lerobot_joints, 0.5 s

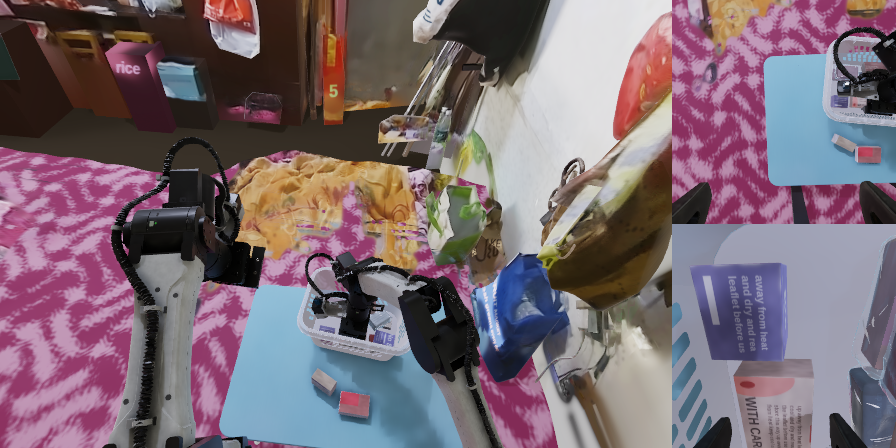R joints 34 142 104 -54 -6 -49, 362 33 42, -9 6 -99, 99 -12 -10, 61. L joints 12 78 97 -84 6 12, 277 269 403, 44 -2 -90, -3 -100 1, 94. Camera -81 64 934, 68 4 -73, 10 -99 3
{"right_j1.pos": 33.8, "right_j2.pos": 141.9, "right_j3.pos": 103.7, "right_j4.pos": -54.3, "right_j5.pos": -6.0, "right_j6.pos": -49.4, "right_grip.pos": 65, "left_j1.pos": 12.1, "left_j2.pos": 77.9, "left_j3.pos": 97.1, "left_j4.pos": -83.7, "left_j5.pos": 6.4, "left_j6.pos": 11.9, "left_grip.pos": 100}

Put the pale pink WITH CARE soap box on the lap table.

{"right_j1.pos": 33.7, "right_j2.pos": 143.7, "right_j3.pos": 102.8, "right_j4.pos": -53.1, "right_j5.pos": -6.5, "right_j6.pos": -49.6, "right_grip.pos": 64, "left_j1.pos": 12.1, "left_j2.pos": 77.9, "left_j3.pos": 97.1, "left_j4.pos": -83.7, "left_j5.pos": 6.4, "left_j6.pos": 11.9, "left_grip.pos": 100}
